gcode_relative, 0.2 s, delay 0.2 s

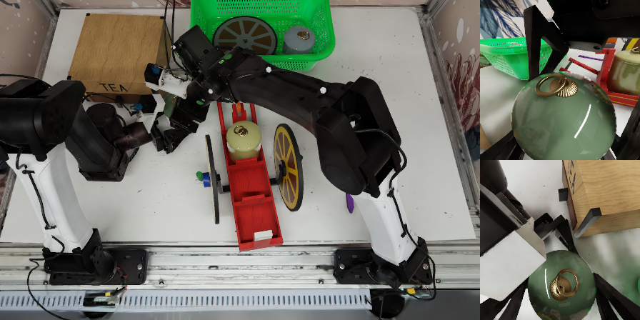R 358 142 79, 11 58 -81, 98 -22 -2, 86. L 357 151 32, 49 -85 -19, -86 -50 3, 79. Camera -1 0 700, 34 0 -94, 0 -100 0

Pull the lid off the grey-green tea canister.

T1 G91 G1 X-0.4 Y0.2 Z-0.6 A0.0 B0.0 C0.0 S86.8
T2 G91 G1 X0.6 Y-0.1 Z-0.1 A0.0 B0.0 C0.0 S72.3
